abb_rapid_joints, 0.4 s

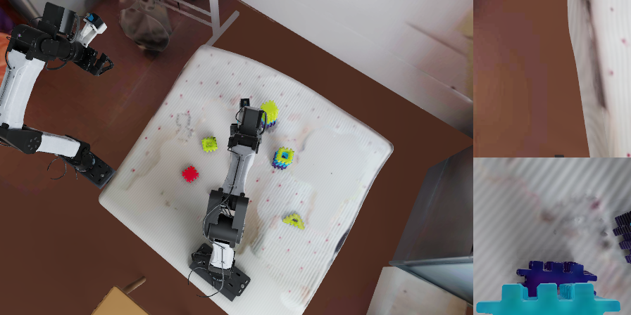R joints 24 107 78 -28 -8 -12, 420 -98 105, 42 35 -84, 62 -78 -1, 50. L joints 12 76 97 -83 6 11, 274 352 315, 48 0 -87, 0 -100 0, 94. Camera 30 -353 1234, 25 18 -95, 60 -80 0
T_ROB_R: MoveAbsJ [23.9,107.3,77.7,-28.3,-8.2,-12.2], vmax, fine, tool0;
T_ROB_R: g_MoveTo 49.5;
T_ROB_L: MoveAbsJ [12.3,75.7,96.7,-82.8,6.3,10.9], vmax, fine, tool0;
T_ROB_L: g_MoveTo 94.4;

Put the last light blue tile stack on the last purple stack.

T_ROB_R: MoveAbsJ [23.9,108.6,78.5,-27.0,-8.3,-12.4], vmax, fine, tool0;
T_ROB_R: g_MoveTo 31.8;
T_ROB_L: g_MoveTo 94.6;
